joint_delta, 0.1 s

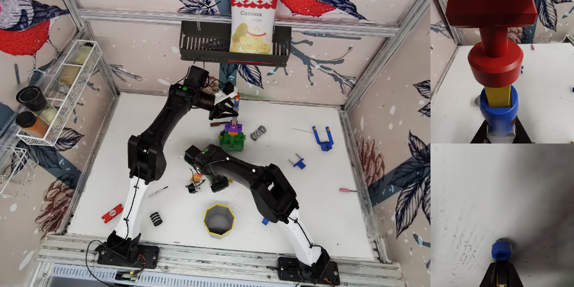R joints 54 135 109 -70 14 -61, 289 8 19, 11 -25 -96, 91 41 0, 8. L joints -19 141 142 -51 62 48, 488 -24 231, -1 -92 -39, -100 2 -1, 18. Camera -92 14 935, 53 3 -85, 8 -100 1

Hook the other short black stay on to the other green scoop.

R482451514473473524492 L500500500500500500487
